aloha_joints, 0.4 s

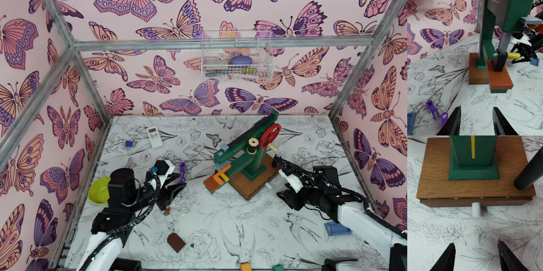R joints 4 69 29 -11 -24 -27, 286 -212 82, 53 44 -72, 63 -77 -1, 49. L joints -8 45 30 -9 43 16, 248 155 229, 57 -77 -29, -80 -60 4, 38. Camera -108 70 880, 64 1 -77, 0 -100 -2
[-0.133, 0.790, 0.520, -0.158, 0.757, 0.272, 0.41, 0.064, 1.207, 0.498, -0.198, -0.412, -0.468, 0.53]

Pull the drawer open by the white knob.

[-0.175, 0.772, 0.561, -0.180, 0.800, 0.283, 0.40, 0.064, 1.207, 0.499, -0.202, -0.414, -0.468, 0.52]
